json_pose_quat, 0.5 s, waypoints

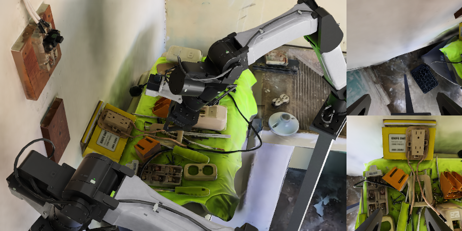R 321 3 148, 54 17 -82, 35 -94 3, 60. L 271 442 297, 45 -2 -89, 1 -100 3, 92. Camera -142 705 1092, 36 -56 -74, -84 -54 0
{"right": {"position": [0.321, 0.003, 0.148], "rotation": [0.038, -0.939, -0.172, -0.296], "gripper": 0.060}, "left": {"position": [0.271, 0.442, 0.297], "rotation": [0.012, 0.973, 0.006, 0.230], "gripper": 0.092}}

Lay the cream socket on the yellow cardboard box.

{"right": {"position": [0.292, -0.008, 0.175], "rotation": [0.043, -0.945, -0.170, -0.276]}}
